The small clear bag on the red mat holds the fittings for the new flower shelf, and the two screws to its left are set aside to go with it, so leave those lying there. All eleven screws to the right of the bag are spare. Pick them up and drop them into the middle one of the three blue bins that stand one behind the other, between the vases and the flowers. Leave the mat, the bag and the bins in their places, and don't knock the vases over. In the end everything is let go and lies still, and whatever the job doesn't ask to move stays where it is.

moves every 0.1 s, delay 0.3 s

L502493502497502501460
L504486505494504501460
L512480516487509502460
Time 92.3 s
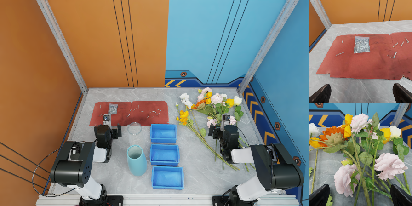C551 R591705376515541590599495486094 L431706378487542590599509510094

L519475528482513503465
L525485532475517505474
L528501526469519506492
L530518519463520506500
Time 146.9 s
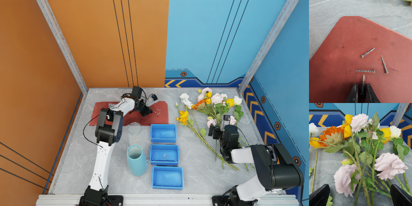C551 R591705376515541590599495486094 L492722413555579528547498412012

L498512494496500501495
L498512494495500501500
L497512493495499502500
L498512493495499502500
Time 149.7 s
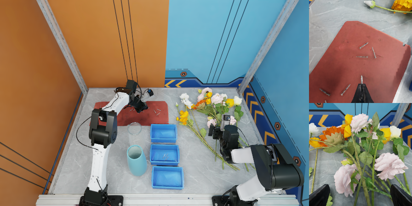C551 R591705376515541590599495486094 L485708409554581525547496412002

L497484498
L497484498
L497484498
L497484498
L498485499
L498491500
L499498499
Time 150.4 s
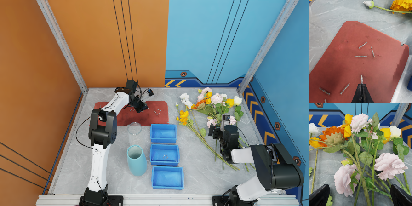C551 R591705376515541590599495486094 L485706408554581525547496412002

L500503499
L500503499
L500503500
L500503500
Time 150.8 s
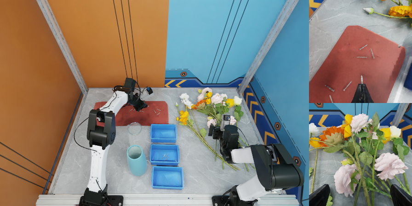C551 R591705376515541590599495486094 L485702408555580527547497412002

L503497491498499503500
L506490483496498505500
L517486463492496512500
L528484449490493518500
L538490434487492522500
L537497428485491524500
L528504428484488525500
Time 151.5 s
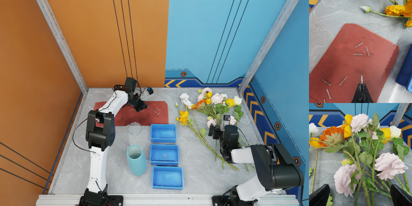C551 R591705376515541590599495486094 L486699403550583524548496413002

L520508430484486525500
L516507430486486524500
L516503429489486523500
L514501427492487521500
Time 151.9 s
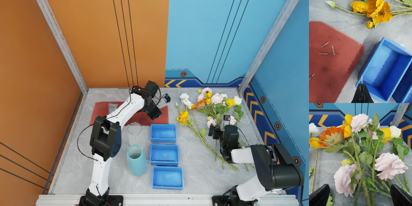C551 R591705376515541590599495486094 L503693380534593514550495413002

L511503426493488519500
L498522434494489517500
L488540444495489517500
L483553467496490514500
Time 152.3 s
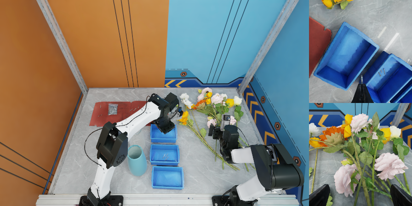C551 R591705376515541590599495486094 L513693356517599504556494417002

L488555489500491511500
L495545503503494506500
L499540507504496504500
L500530507503497504500
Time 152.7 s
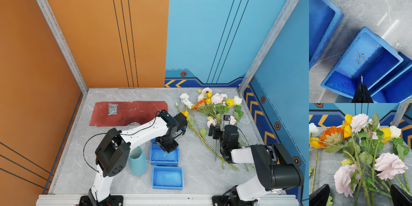C551 R591705376515541590599495486094 L511703336503600495560494421002

L499524506503498505500
L498519505502498506500
L495519503501498507500
L493519501500498508500
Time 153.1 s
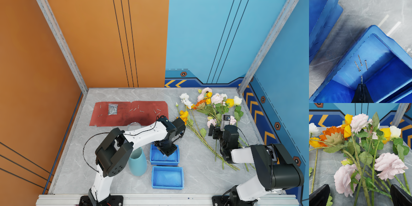C551 R591705376515541590599495486094 L511710336504600497563495422002

L492519501500499509500
L492519501500499509500
L492519501500499509500
L492519500500499508500
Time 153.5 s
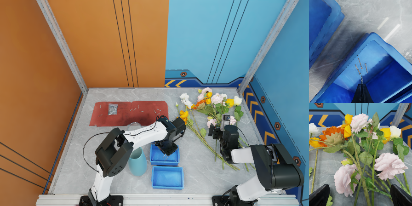C551 R591705376515541590599495486094 L512710337506600499563495423002

L492519501500499508500
L492519501499499508500
L492519500499499508500
L493519500499499508500
L493519500500499508500
L493519500499499508500
L493519500499499508500
L493519500499499508500
L493519500499499508500
L493519500499499508500
L493516500500499508500
L495508501501499505500
L498501501
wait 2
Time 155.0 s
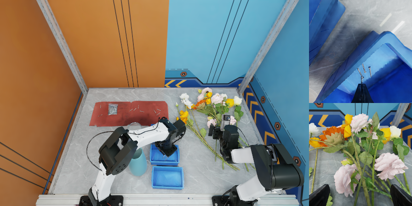C551 R591705376515541590599495486094 L510715337500600498564498423002

hold
L500499500500500501518
L500499500500500501518
L500499499500500500512
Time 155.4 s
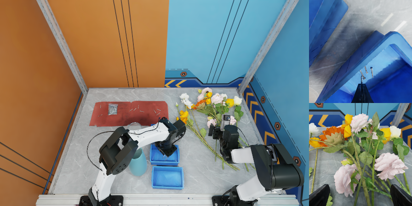C551 R591705376515541590599495486094 L510715338499600498565499424002

hold
hold
hold
L501485500501500499500
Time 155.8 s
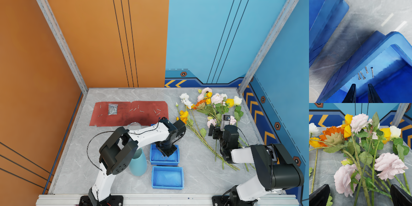C551 R591705376515541590599495486094 L510715338499600499565499424019

L502472501503500498500
L507450513505500495500
L513431525509499492500
L511432547511499490500
L502446561511499491500
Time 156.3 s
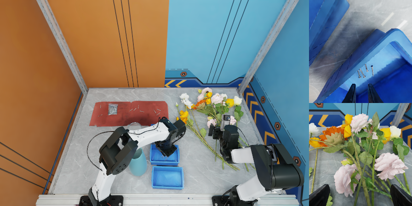C551 R591705376515541590599495486094 L510714338498600498565500424019

L481471571509499493500
L469494574507500495500
L461511570506502496500
L462512569507503494500
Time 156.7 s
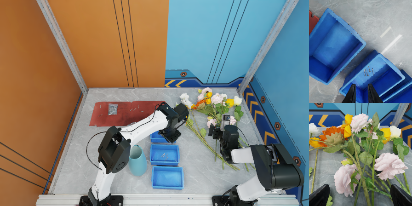C551 R591705376515541590599495486094 L515694352511599510567500426019

L462507568510504491500
L460506566511505490500
L456508563511506490500
L453513559509506491500
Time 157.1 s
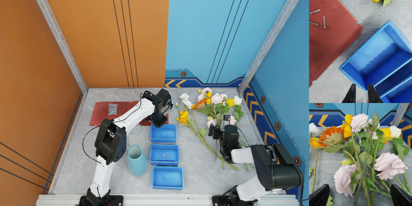C551 R591705376515541590599495486094 L500697374511598515571503429019

L451517556509506491500
L450517554509506491500
L451517553510506491500
L453516553511506491500
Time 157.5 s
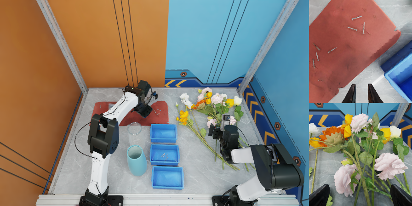C551 R591705376515541590599495486094 L479701394518596523572503431019

L463516549511507492500
L472516545512507492500
L488514534510507493500
L498513527509506494500
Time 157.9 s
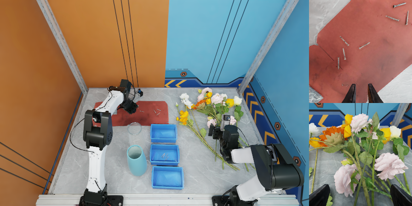C551 R591705376515541590599495486094 L462709406522594525573501432019

L505504521508505495500
L506496518508504496500
L506491516508504496500
L505490514507503497500
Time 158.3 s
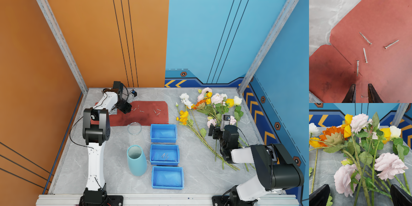C551 R591705376515541590599495486094 L455718412526593527572500430019

L505491513507503497500
L505491512506503497500
L504491512506503497500
L504491512506503497500
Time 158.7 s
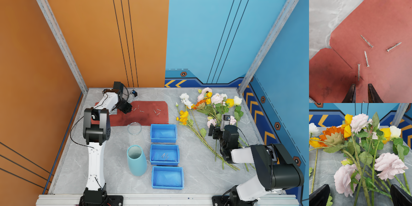C551 R591705376515541590599495486094 L455718413527592528571501430019

L504491511506503497500
L504491511506503497500
L504491511506502497500
L504491511506502497500
L504492511505502497500
L503492510505502497500
L503492510505502497500
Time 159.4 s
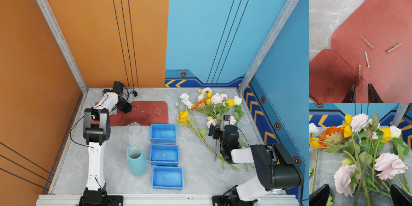C551 R591705376515541590599495486094 L455718414527592529571502430019

L503492510505502497500
L504492510505502497500
L504492510505502497500
L504492510505502497500
L503492509505502497500
L503493509504502497500
L503493508504502498500
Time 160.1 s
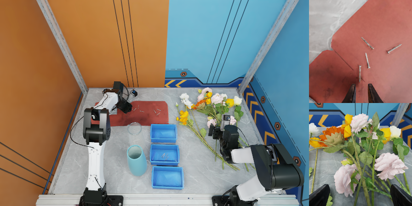C551 R591705376515541590599495486094 L456718414527592530571502429019

L504493508504502498500
L504493508504502498500
L503493508504502498500
L503496509503502498500
L504499510503501497500
L504502510502501497500
L504505508501501497500
L505504510501501496500
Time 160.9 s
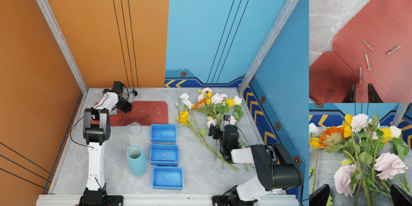C551 R591705376515541590599495486094 L456717415528591530571502429019

L506502511502501496500
L506499511503501496500
L505501508502501496500
L504502507501501497500
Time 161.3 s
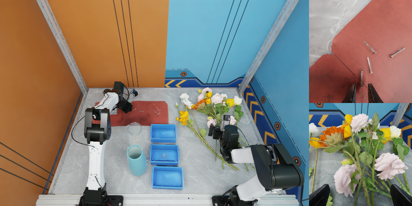C551 R591705376515541590599495486094 L456720416529591530571501429019

L504504506501501497500
L504506505500501497500
L503504504
L503505503
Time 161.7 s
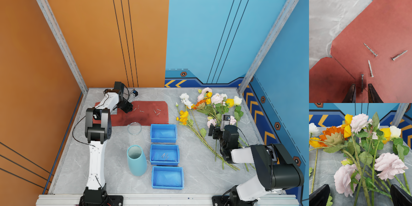C551 R591705376515541590599495486094 L457721417529591530570500429019

L503506502
L503508502500501498500
L503511501499501498500
L502514500498501498500
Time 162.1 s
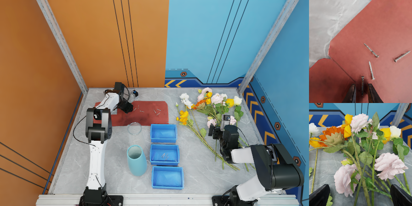C551 R591705376515541590599495486094 L457722417530591529570500429019

L500500500500500500500
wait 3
L499506499499500500500
L499512498498500500500
L499511498498500500495
L499511498498500500495
L499511497497500500494
L499511497497500500494
L500511497497500500495
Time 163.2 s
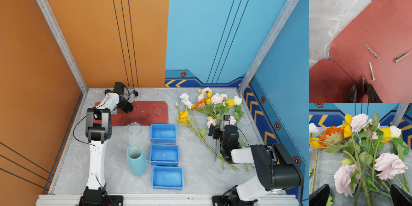C551 R591705376515541590599495486094 L457722417530591529570500429017

L500511497497500500495
L500511497497500500495
L499511497497500500495
L499511496
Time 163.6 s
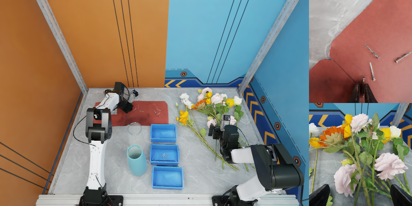C551 R591705376515541590599495486094 L457722417530591530570500429006

L500511496
L500511496
L500511496497500500507
L500494497498500500500
L500476499500500500500
L496464496
L493453495
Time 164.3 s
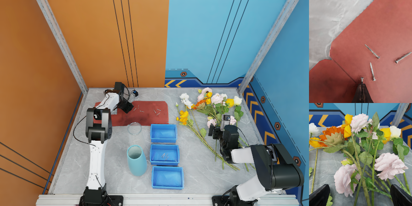C551 R591705376515541590599495486094 L457722417530591530570500429001

L490449492
L489443491504500500500
L488443496506500499500
L490448499507501499500
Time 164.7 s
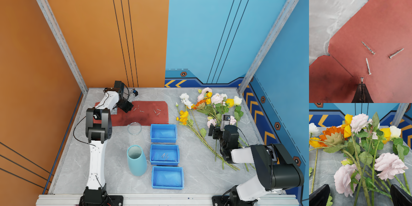C551 R591705376515541590599495486094 L457719415529592525570497429001

L494459501507501499500
L497468501506501499500
L499472502506501499500
L499472503506501499500
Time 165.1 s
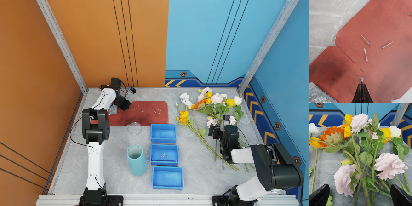C551 R591705376515541590599495486094 L454711412529593525571497430001

L499472503506501499500
L499471503506501499500
L499471504507501499500
L499471504507501499500
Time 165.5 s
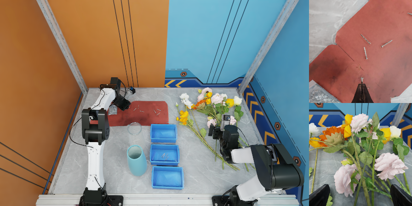C551 R591705376515541590599495486094 L454711412529593524571496430001

L499471505507501499500
L499471505507501499500
L499471505507501499500
L499471505507501499500
L499471505507501499500
L499473505507501499500
L499479504505501499500
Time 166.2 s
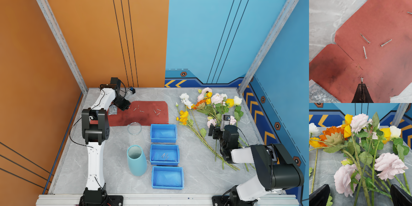C551 R591705376515541590599495486094 L454711412529593524571496430001

L500489503503501499500
L501498501
L501502499
L501502499
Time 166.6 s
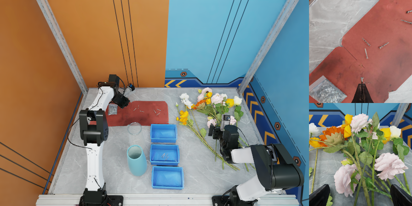C551 R591705376515541590599495486094 L453703413529591529570500429001

L501502500
L501502499
L501502499
L501502500
L501502500
L501502500
L508496494499500500500
L516489489498500500500
L534484476496499503500
L550481465494498505500
L564485455491497507500
L566492450489496508500
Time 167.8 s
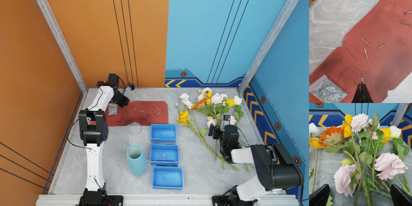C551 R591705376515541590599495486094 L454702412529591529570500429001

L559501447488493509500
L551505445487491510500
L547505443488491511500
L546502443489491511500
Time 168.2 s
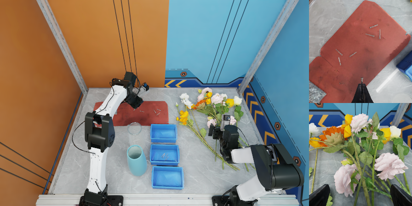C551 R591705376515541590599495486094 L477692400526593525568500427001

L544501441490491511500
L542499440491491511500
L538498437492491510500
L534498435493491510500
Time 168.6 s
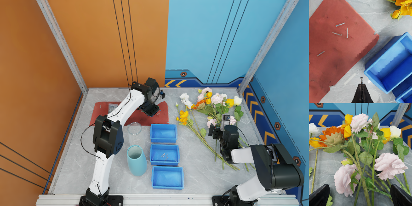C551 R591705376515541590599495486094 L496692383519597515569498428001

L522506431493491510500
L512514427493491510500
L495534434493491511500
L486549446495492510500
